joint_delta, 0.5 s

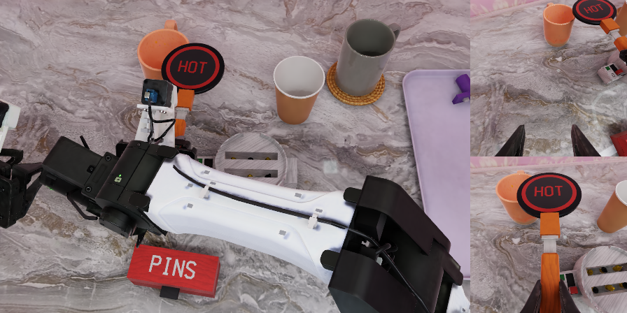R joints 68 132 113 -54 50 65, 313 105 129, 77 -14 -62, -15 -99 3, 17. L joints 15 51 36 -34 29 28, 262 290 165, 69 -32 -65, -42 -91 0, 46. Camera -5 1 723, 45 2 -89, 1 -100 -2

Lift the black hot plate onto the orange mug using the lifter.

R448515507660434309483 L500500500500500500499
